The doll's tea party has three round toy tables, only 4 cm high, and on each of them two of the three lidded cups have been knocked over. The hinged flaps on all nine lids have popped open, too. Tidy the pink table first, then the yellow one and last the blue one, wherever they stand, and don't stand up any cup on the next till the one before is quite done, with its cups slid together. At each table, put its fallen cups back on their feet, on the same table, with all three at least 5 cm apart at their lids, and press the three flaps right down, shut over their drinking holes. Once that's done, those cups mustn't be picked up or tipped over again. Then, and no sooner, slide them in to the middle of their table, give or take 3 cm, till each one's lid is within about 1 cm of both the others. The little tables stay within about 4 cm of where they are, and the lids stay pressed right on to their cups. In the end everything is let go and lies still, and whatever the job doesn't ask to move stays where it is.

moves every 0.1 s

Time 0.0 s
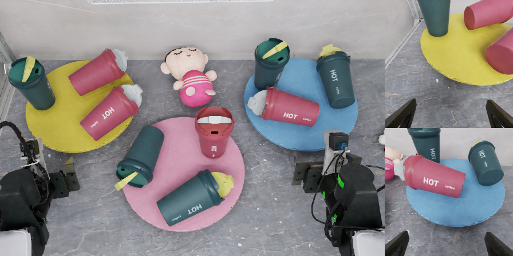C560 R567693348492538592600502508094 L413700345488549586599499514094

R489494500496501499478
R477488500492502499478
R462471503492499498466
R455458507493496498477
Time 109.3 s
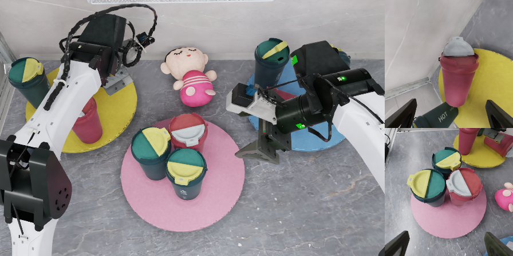C560 R519661340426567506510501600093 L442678402473573562547567442093

L492523498495500505500
L492523501496500504500
L493522503497500503500
L492520503497500502500
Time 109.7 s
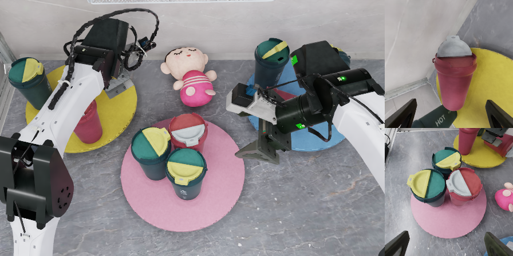C560 R519661340426567506510501600093 L442682403472573562546567441093

L493519502497500502500
L493518502497500501500
L492518503497499501500
L492515502497499501500
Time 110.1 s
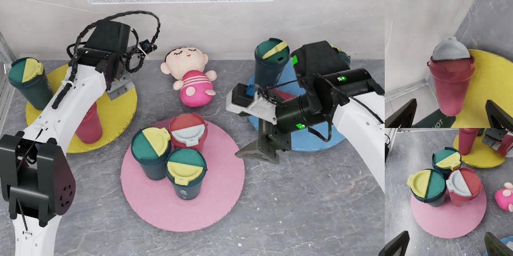C560 R519661340426567506510501600093 L442686404471574561546566441093

L493511501
L494505500
L494502500
L494502499
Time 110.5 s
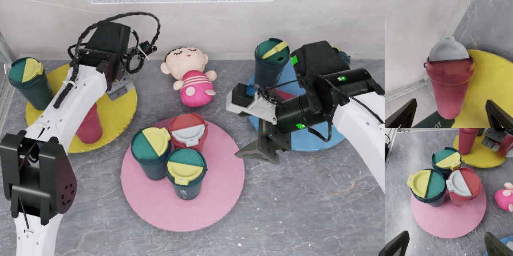C560 R519661340426567506510501600093 L442687404471574561546566441093

L494503499
L496504498
L498504498
L500503498
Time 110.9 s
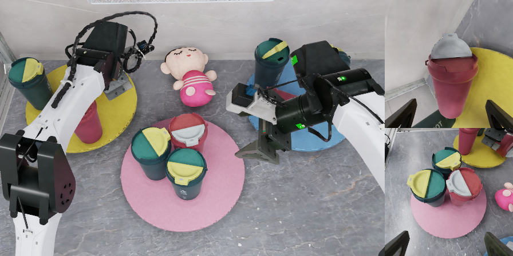C560 R519661340426567506510501600093 L440687404470574560546566441093

L501504498
L501503498
L501503498
L501502499
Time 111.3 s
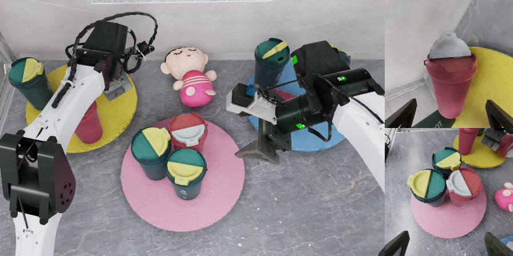C560 R519661340426567506510501600093 L440687404470574560546566440093

L500502499
hold
hold
hold
L496510507
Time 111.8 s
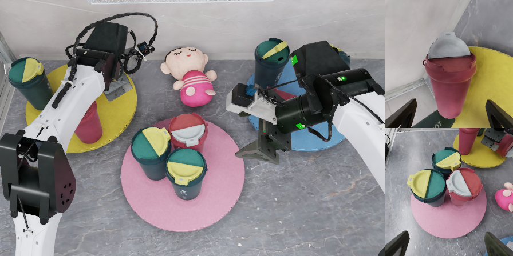C560 R519661340426567506510501600093 L440688404470575559546566440093

L491520514500501500500
L488527520
L485527525501500500500
L487516525503500499500
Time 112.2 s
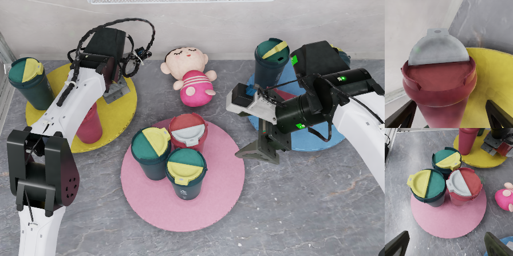C560 R519661340426567506510501600093 L436696409469575558545566439093

L490512521
L496510512
L501507505
L503505500
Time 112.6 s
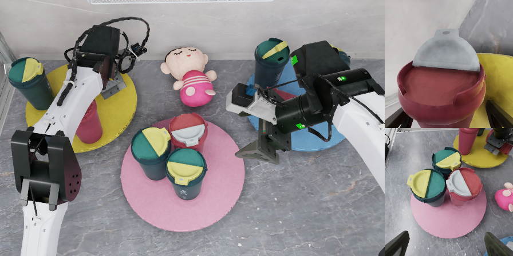C560 R519661340426567506510501600093 L433698414468574560545567441093

L502504499
L502504499499501499492
L503504499499501499492
L503505498498501499494
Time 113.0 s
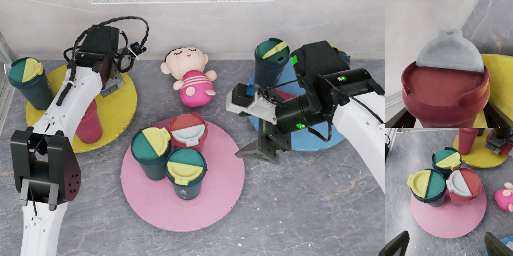C560 R519661340426567506510501600093 L433698414468573561546568442086

L503506497
L503506497
L503506497
L502506497
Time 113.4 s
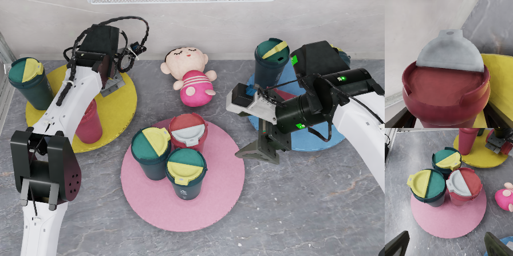C560 R519661340426567506510501600093 L433698414469573560546567442086

L502506497
L502506497498500500468
L502506497498500500468
L502507496498501500478
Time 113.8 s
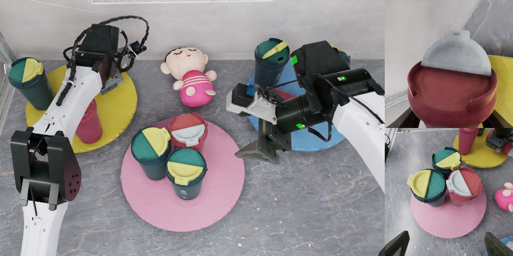C560 R519661340426567506510501600093 L433697415469573561546568442076

L501507496498500500479
L501507496498500500479
L505484490500499499490
L508461485502499499490
L506443484509495496490
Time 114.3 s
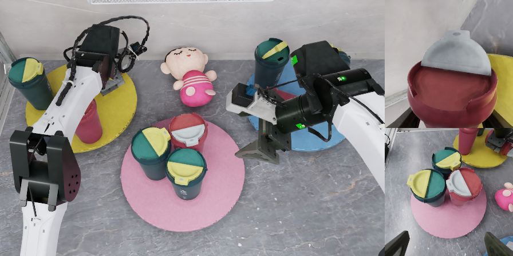C560 R519661340426567506510501600093 L434697412470575559546566441076

L502427487518491495490
L498428496520491496490
L494429508522492497490
L491429518524492499490
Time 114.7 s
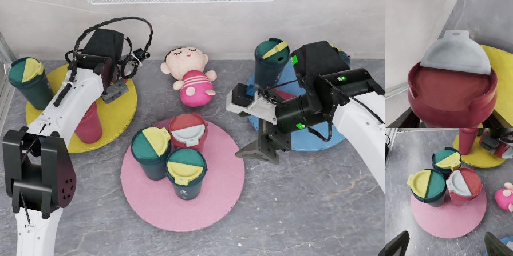C560 R519661340426567506510501600093 L437697405471578555550562439076

L490431519523493499490
L490429520523494500490
L490428520523494500490
L490430519523494500490
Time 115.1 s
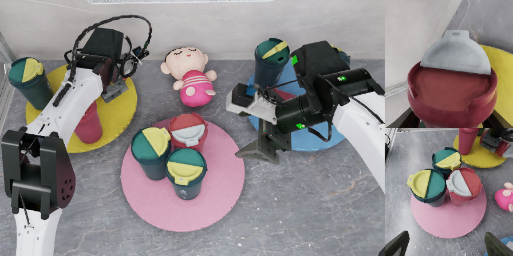C560 R519661340426567506510501600093 L437694406470576557551564442076

L489430516528491498490
L490437511530488495490
L491451506530486493490
L491464506529485491490
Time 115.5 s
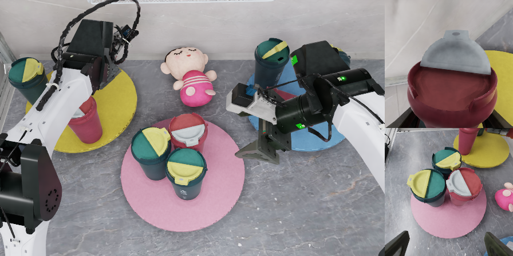C560 R519661340426567506510501600093 L433677406466562571559573465076

L492474506529485490490
L494475506530485490490
L495470506531485489490
L497463506533485489490
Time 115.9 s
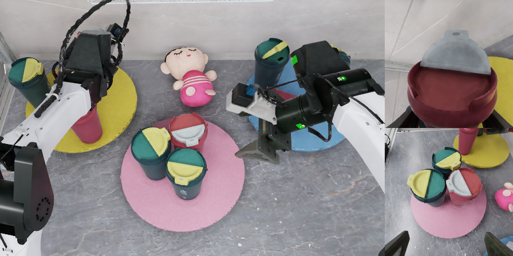C560 R519661340426567506510501600093 L430676405459551576568572488076

L497459505534486488490
L497459504534485488490
L497461503533485487490
L497464502532485487490
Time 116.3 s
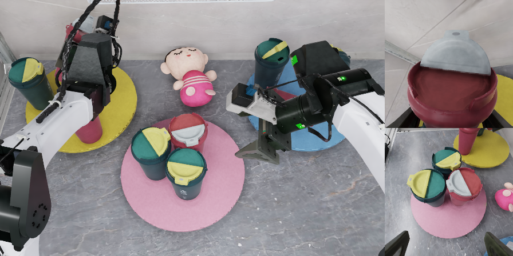C560 R519661340426567506510501600093 L429669405452535580575565516076

L498479498529483487490
L497492496526481487490
L500492496526481486490
L502491497526482486490
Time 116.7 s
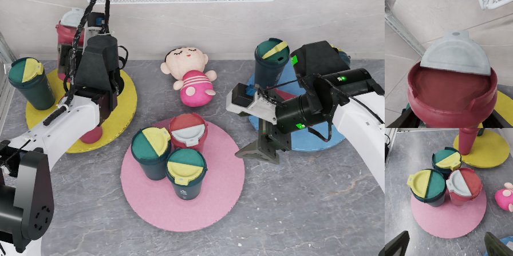C560 R519661340426567506510501600093 L428663403442523578576549543076

L505497499523482486490
L508503500520481486490
L511510502518481486490
L514516500516481486490
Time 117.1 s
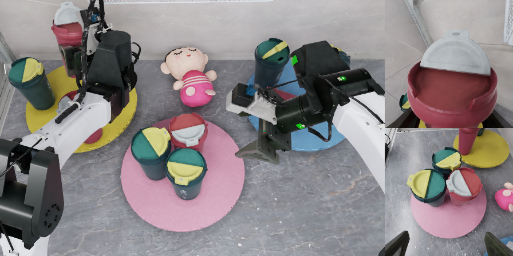C560 R519661340426567506510501600093 L431659402431516571572526564076

L515524501515481486490
L515530504514481486490
L504541512513483488490
L494550516510485491490
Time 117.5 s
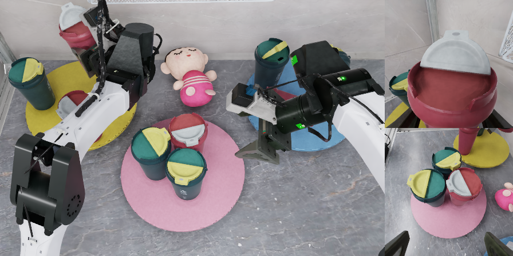C560 R519661340426567506510501600093 L436661405423516562563501577076

L487552516507488494490
L485550512501492498490
L483542506498494500490
L484533504497496501490
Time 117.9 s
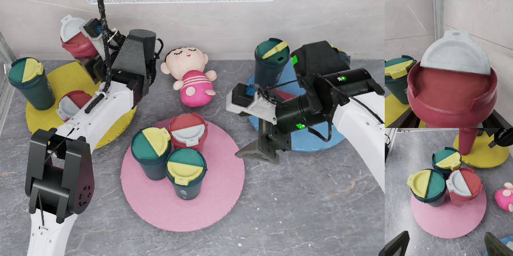C560 R519661340426567506510501600093 L432671408420517558558495582076

L488530503497497502490
L491532504496498502490
L493535504495499503490
L494538503494499503490
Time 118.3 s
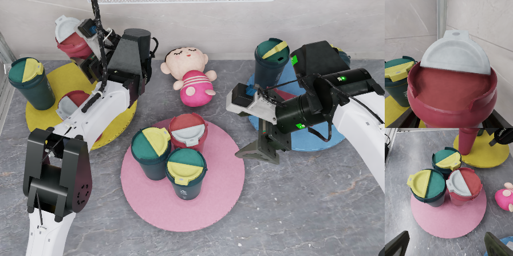C560 R519661340426567506510501600093 L430672408419517556556493582076

L494539503493499503490
L493539503492499503490
L493537503492500503490
L495534503493500503490
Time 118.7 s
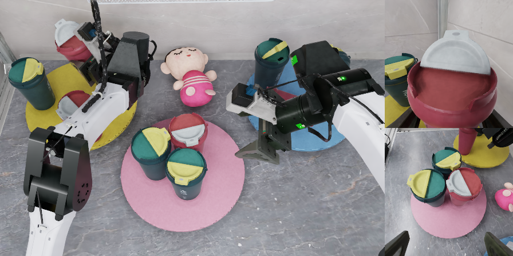C560 R519661340426567506510501600093 L428675408419517555555494583076

L497531503493500503490
L498530503494500502490
L499530503494500502490
L499529503494500502490
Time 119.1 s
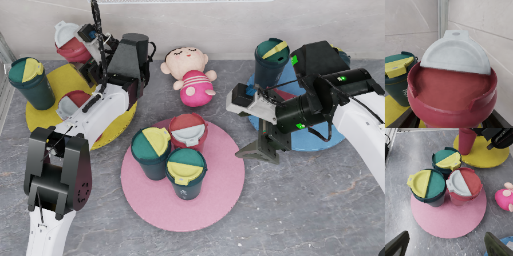C560 R519661340426567506510501600093 L428677409418517555555496583076

L499525502494501502490
L499514501496501502490
hold
L500496501
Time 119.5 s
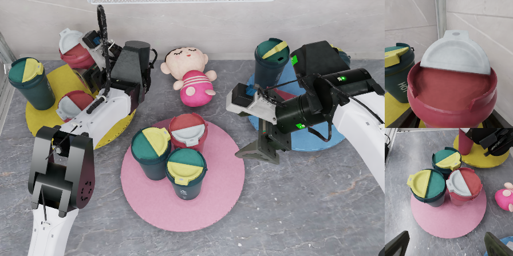C560 R519661340426567506510501600093 L427683409418518555556501583076

L500496500
L500497500
hold
hold
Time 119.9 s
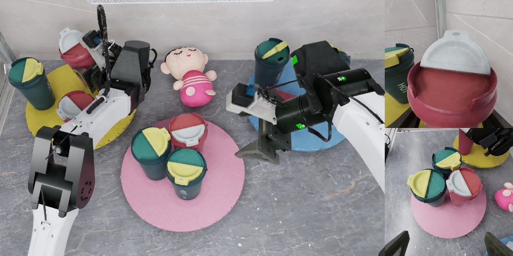C560 R519661340426567506510501600093 L427683409418518555556501583076

L500498499
L500498499
L500497500
L500495500
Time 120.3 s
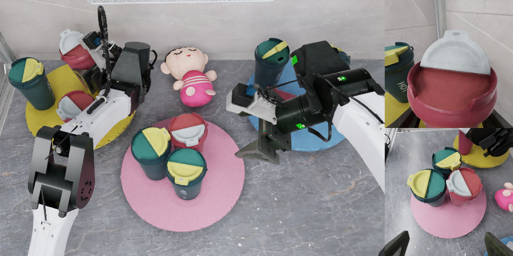C560 R519661340426567506510501600093 L427684409418518555556502583076

L500494500
L500495500
L500495500
L500495500
L500495500
L500495500
L500495500
L500495500
L505502499502499499490
L508509497
L507511496
L505513496
L505513496
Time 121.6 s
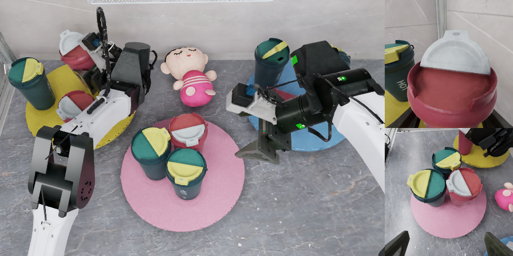C560 R519661340426567506510501600093 L427684409418518555555499583076

L505512496
L505511496
L504511497
L504511497
